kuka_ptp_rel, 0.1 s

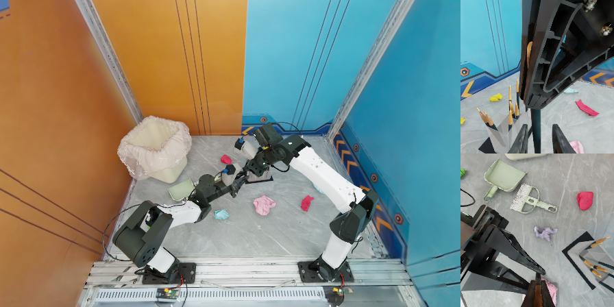R joints 38 103 110 -66 -13 -18, 323 -5 253, 27 48 -83, 87 -50 -2, 6. L joints -34 88 34 54 25 0, 317 2 206, 51 -86 -1, -86 -51 0, 24. Camera -121 64 867, 65 0 -76, -1 -100 -1

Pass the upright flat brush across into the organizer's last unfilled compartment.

R: PTP_REL {A1 -2.55, A2 0.79, A3 2.48, A4 -1.47, A5 -1.47, A6 -1.06}
R: GRIP(0.0)
L: PTP_REL {A1 0.44, A2 -6.41, A3 -1.15, A4 -10.12, A5 -0.88, A6 0.99}
L: GRIP(25.4)
